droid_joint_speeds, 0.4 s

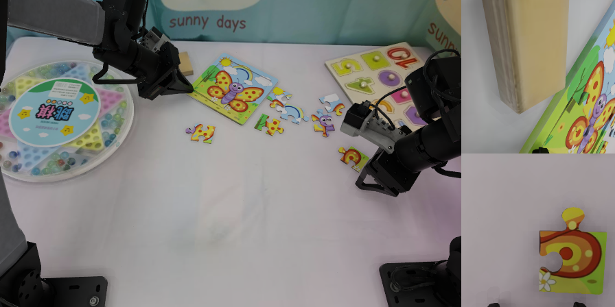R joints 10 70 30 -38 -13 -34, 191 -233 17, 15 26 -95, 72 -69 -8, 50. L joints -15 119 73 -20 37 -35, 403 97 17, 15 -66 -74, 14 -72 68, 0. Camera -61 44 533, 50 -5 -86, -5 -100 3

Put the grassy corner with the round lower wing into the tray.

[0.00, 0.00, 0.00, 0.00, 0.00, 0.01, 0.44, 0.00, 0.00, 0.01, -0.01, 0.00, 0.00, 1.00]
